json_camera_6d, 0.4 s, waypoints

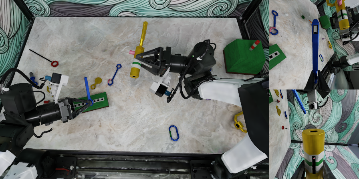R 18 -96 560, -99 -12 -1, 4 -28 -96, 28. L -157 45 571, 85 -21 48, 49 0 -87, 6. Camera 698, -2 -42 -91
{"right": {"position": [0.018, -0.096, 0.560], "rotation": [-0.109, 0.954, -0.279, 0.037, -0.276, -0.960], "gripper": 0.028}, "left": {"position": [-0.157, 0.045, 0.571], "rotation": [-0.184, -0.977, -0.105, 0.494, 0.001, -0.869], "gripper": 0.006}}

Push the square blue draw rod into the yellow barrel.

{"right": {"position": [0.018, -0.096, 0.560], "rotation": [-0.109, 0.954, -0.279, 0.037, -0.276, -0.960], "gripper": 0.000}, "left": {"position": [-0.100, 0.047, 0.532], "rotation": [-0.137, -0.990, 0.037, 0.240, -0.070, -0.968], "gripper": 0.000}}
